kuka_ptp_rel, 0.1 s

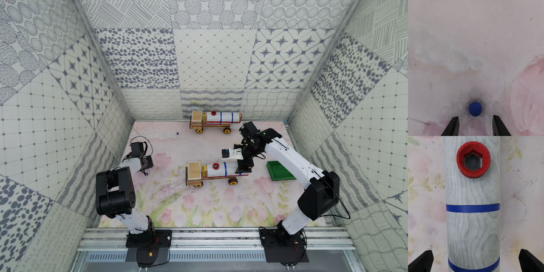R joints 26 95 88 -70 -18 -65, 290 -103 182, 5 37 -93, 100 4 7, 87. L joints 12 95 51 -15 -6 -7, 371 397 34, 45 17 -88, 34 -94 -1, 34. Camera -112 59 894, 63 -1 -78, -1 -100 0

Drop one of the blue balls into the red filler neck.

R: GRIP(87.4)
L: PTP_REL {A1 -0.03, A2 -0.09, A3 -0.09, A4 0.06, A5 -0.02, A6 -0.09}
L: GRIP(34.2)
